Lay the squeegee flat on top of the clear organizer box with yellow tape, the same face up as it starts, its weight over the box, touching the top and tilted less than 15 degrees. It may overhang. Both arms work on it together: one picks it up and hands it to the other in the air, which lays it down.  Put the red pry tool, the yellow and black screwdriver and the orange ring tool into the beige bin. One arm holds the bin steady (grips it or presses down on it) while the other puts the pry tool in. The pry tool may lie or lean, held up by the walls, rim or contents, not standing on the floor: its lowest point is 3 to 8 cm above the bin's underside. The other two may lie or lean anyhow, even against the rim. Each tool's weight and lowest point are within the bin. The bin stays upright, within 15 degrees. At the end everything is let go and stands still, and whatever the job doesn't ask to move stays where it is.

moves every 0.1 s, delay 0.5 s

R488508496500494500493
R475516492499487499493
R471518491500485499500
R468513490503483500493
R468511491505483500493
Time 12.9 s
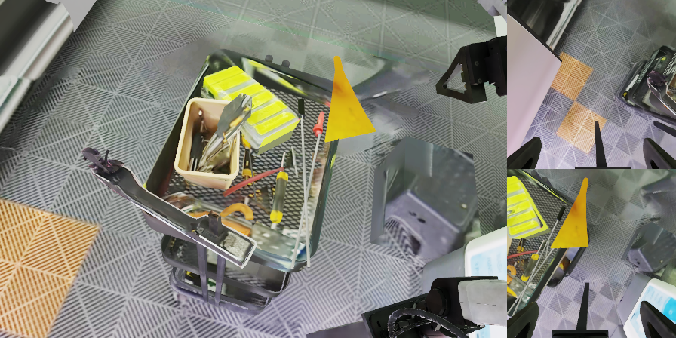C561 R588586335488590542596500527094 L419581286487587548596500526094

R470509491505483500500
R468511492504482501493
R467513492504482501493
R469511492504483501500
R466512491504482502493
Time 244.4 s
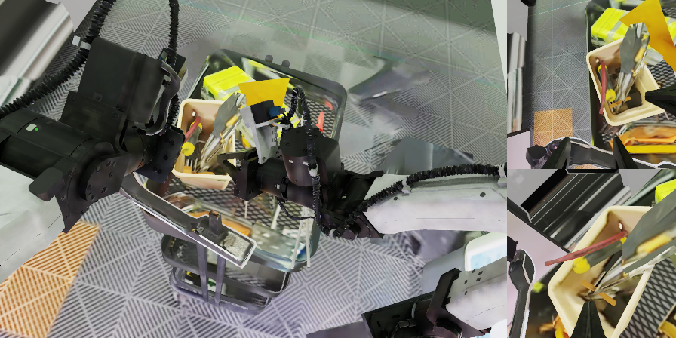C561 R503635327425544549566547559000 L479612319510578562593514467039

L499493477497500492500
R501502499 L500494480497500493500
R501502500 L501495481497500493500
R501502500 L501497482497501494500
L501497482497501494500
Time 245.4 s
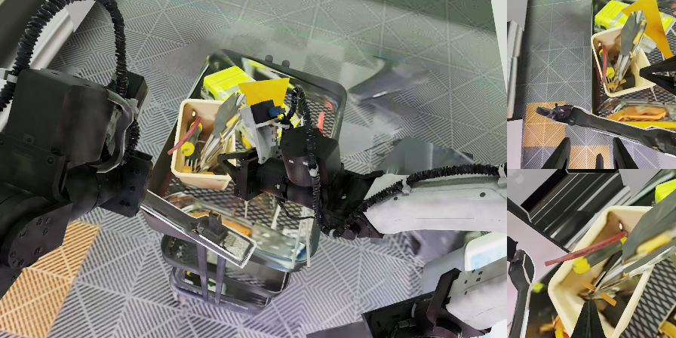C561 R503635327425544549566547559000 L474608308513577562595507471039

R501502500 L504499490497501495500
L504498490497502495500
L504498490497502496500
L504498491498502496500
L504498491498502496500
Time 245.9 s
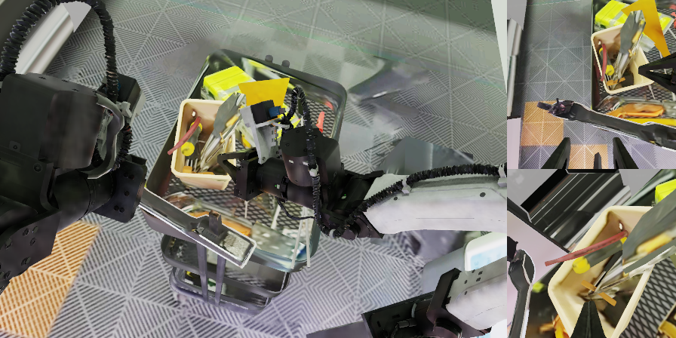C561 R503635327425544549566547559000 L473607306514577562596505471039

R501502500 L504497491498502496500
R501502500 L504497491498502496500
R501502500 L504497491498502496500
R501502500 L505497491498502496500
R501502500 L504497491498502496500
L504497493498501496500
R501502500 L504498494499501496500
R501502500 L503497494499501496500
R501502500 L503497494499501497500
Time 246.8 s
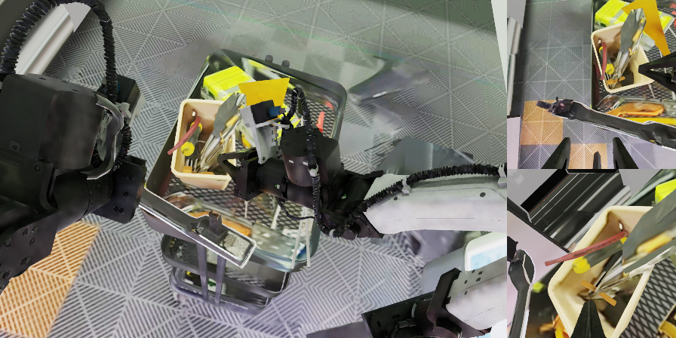C561 R503635327425544549566547559000 L473607305515578561596505471039

R501502500 L503497495499501497500
L503498495499501497500
L503498495499501497500
L503498495499501497500
R501502500 L503498495499501497500
L503498495499501497500
R501502500 L503498495499501497500
L502499496
R501502500 L501500498
R501502500
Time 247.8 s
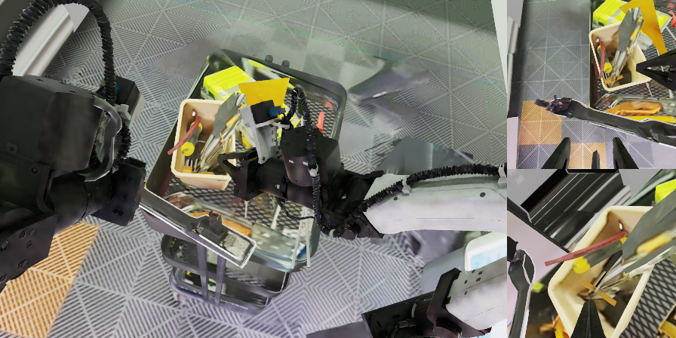C561 R503635327425544549566547559000 L473607305516578561596504471039

hold
R501502500
R501498500
R501494500501500501500
R501488500502500502500
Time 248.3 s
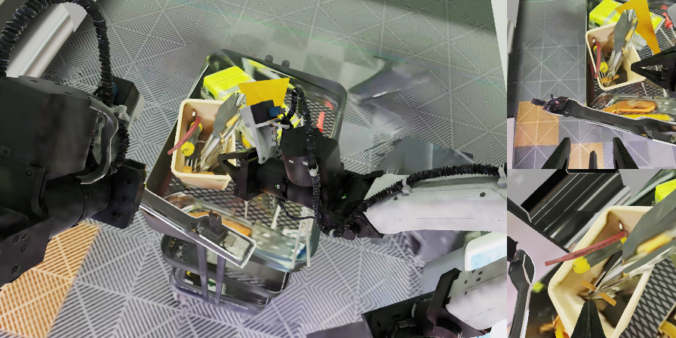C561 R503635327425544549566547559000 L474607304518578560595501470039

R501482500503500503500
R500471500505500506500
R499459501507500509500
R499443502510500513500
R498427503513500518500
R501414504514500518500
R498422506513500517500
R502422506511500514500
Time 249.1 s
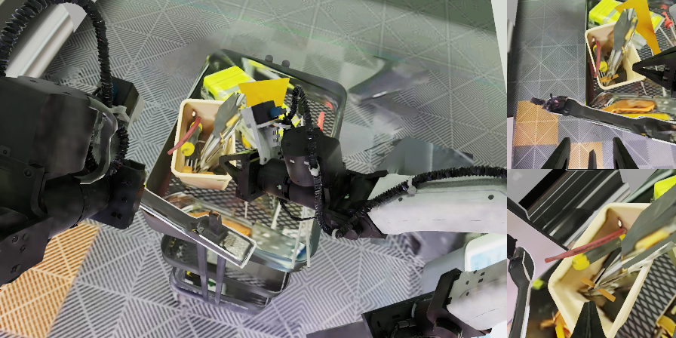C561 R504635326426547548567546558000 L474607304518578560595501470039

R512431507510501506508
R523430509511501500508
R532432510513501496510
R536443509513501491506
R525455507511499493500
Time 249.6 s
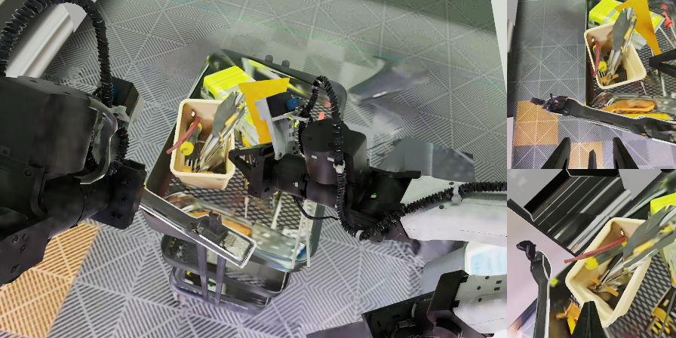C561 R508625323425544549566547559000 L474607304518578560595501470039

R527459507511499491507
R531458508512500489507
R523454510513500494500
R524451511515500494512
R524454513515500494512
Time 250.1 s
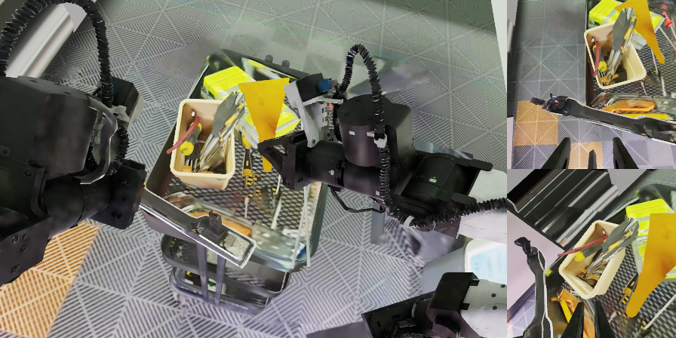C561 R520617323433555550573537557010 L474607304518578560595501470039

R525455514515501494507
R515454515515501499500
R511455515515500500500
R509456516516500501500
R509454518516501502500
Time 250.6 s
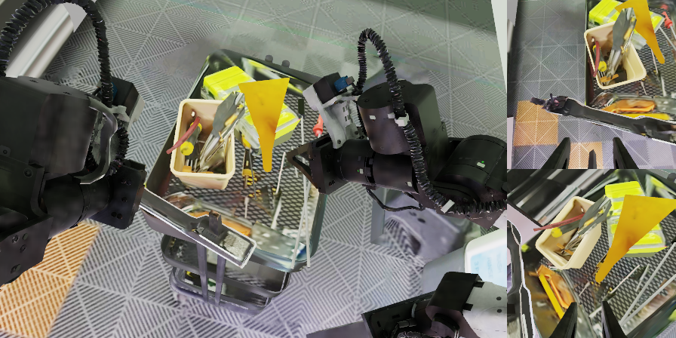C561 R534617320448572546579520558028 L474607304518578560595501470039

R506454518517501503500
R504453519517501504500
R502454519517500505500
R502454520517501505500
R501454520517501506500
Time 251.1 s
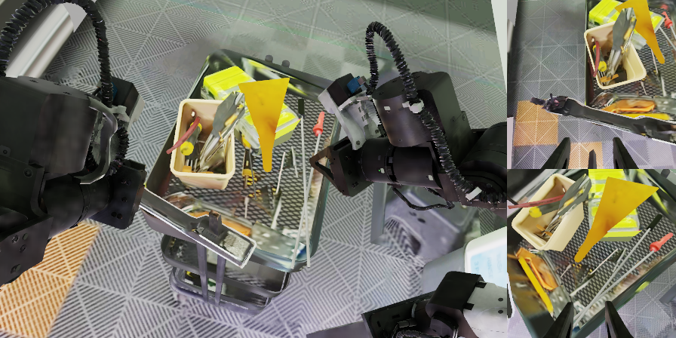C561 R543616319459579545581509558029 L474607304518578560595501470039

R499454520517501507500
R497455521517501508500
R494456521517501509500
R492456521517500510500
R491456521517500511500
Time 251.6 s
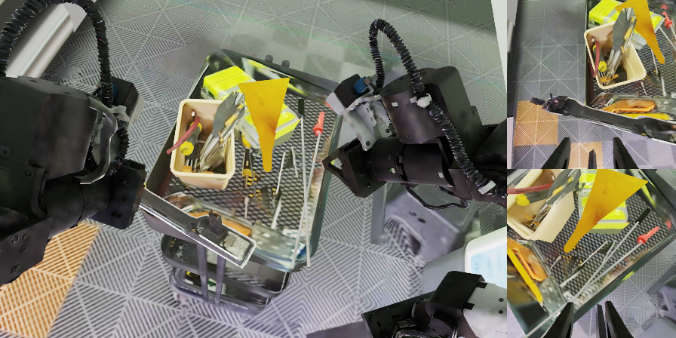C561 R547616318465582545581503559029 L474607304518578560595501470039

R490455522517500511500
R490455521517501511500
R490455521517501512500
R489455521517501512500
R489455521517501512500
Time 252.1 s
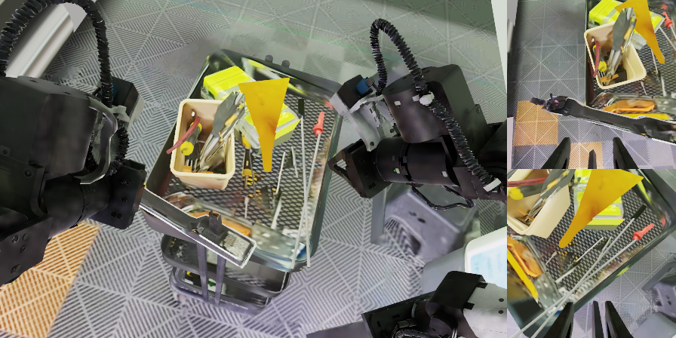C561 R549616318467583545581501559029 L474607304518578560595501470039

R489455521517501512500
R489455521517501512500
R489455521517501512500
R490459520516500511500
R490470518513500509500
R490481515510500506500
R490487512508500505500
R490487512507500505500
R490487511507499505500
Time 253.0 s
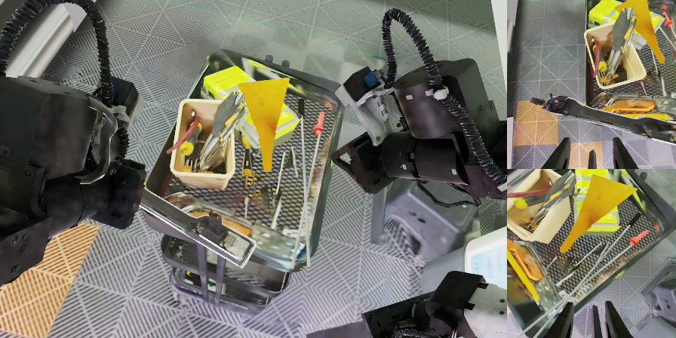C561 R549611320465580549581500558029 L474607304518578560595501470039

R490487511507499506500
R490487511506499506500
R490487511506500506500
R489488510506500506500
R489488510506499506500
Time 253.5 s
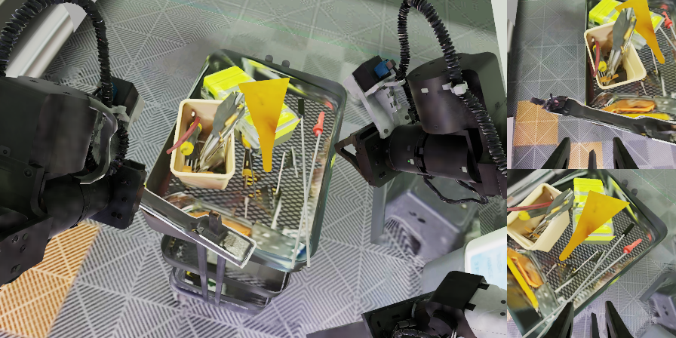C561 R549608321464577553582499558029 L474607304518578560595501470039

R489487510506499506500
R489488510506499506500
R489488510506499506500
R489487510506499506500
R489488510506499506500
R489488510506499506500
R489488510506499506500
R489488510506499506500
R489488510506499506500
R490489509506499505500
R492491507504500504500
R494494505503500503500
R495495503502500502500
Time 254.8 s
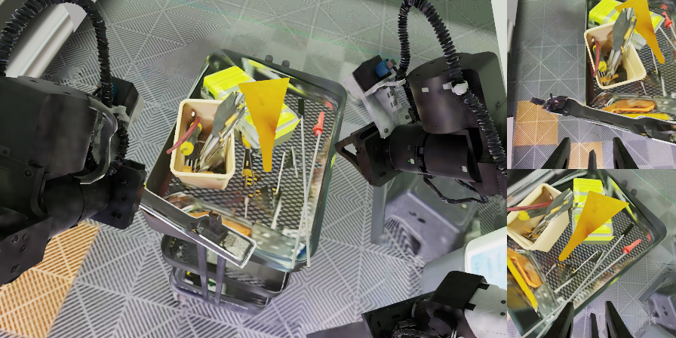C561 R549607321463576553582499558029 L474607304518578560595501470039

R495496503502500502500
R496496503
R496496503
R496496503
R496496503
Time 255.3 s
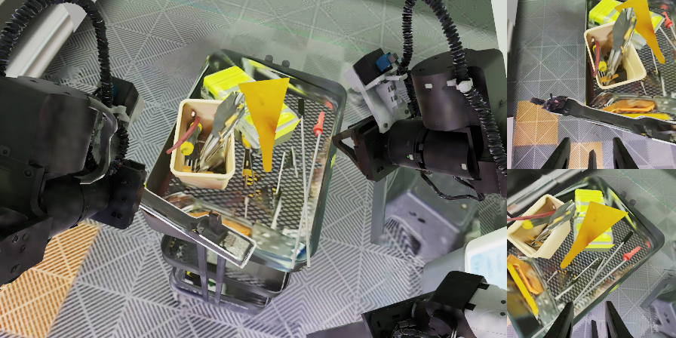C561 R547606323461573556581499558029 L474607304518578560595501470039

R496496503
R496496503
R496496503
R496497502
R497498502
R498499501
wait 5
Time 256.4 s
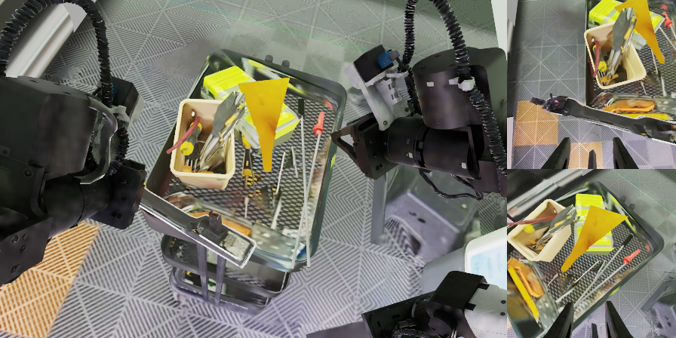C561 R547605324460572557581499558029 L474607304518578560595501470039

hold
hold
hold
hold
hold
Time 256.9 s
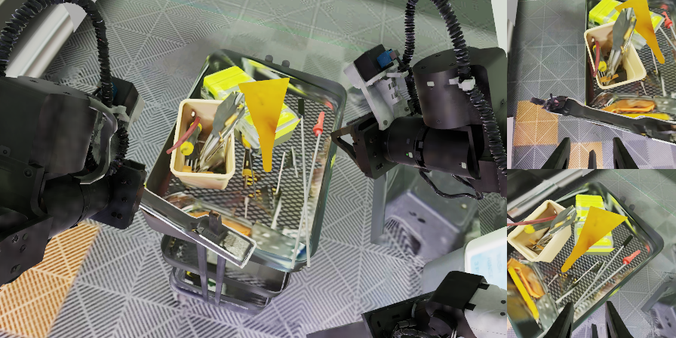C561 R547605324460572557581499558029 L474607304518578560595501470039

hold
hold
hold
hold
hold
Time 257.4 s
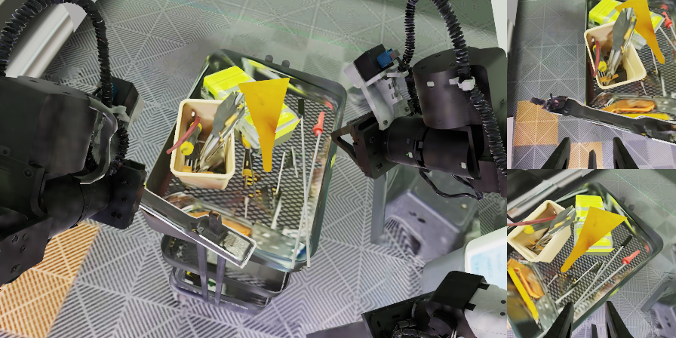C561 R547604324460572557582499558029 L474607304518578560595501470039

hold
hold
hold
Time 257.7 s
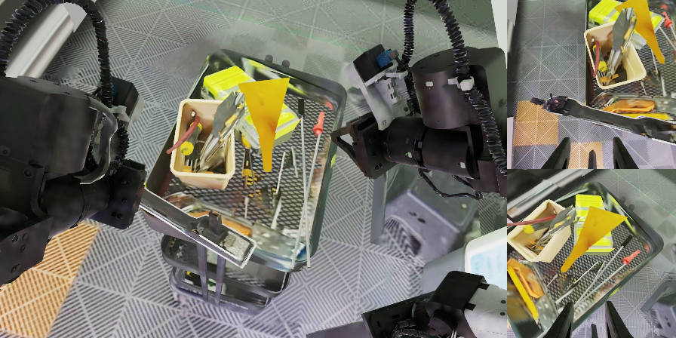C561 R547605324460572557582499558029 L474607304518578560595501470039

hold
hold
hold
hold
hold
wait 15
done
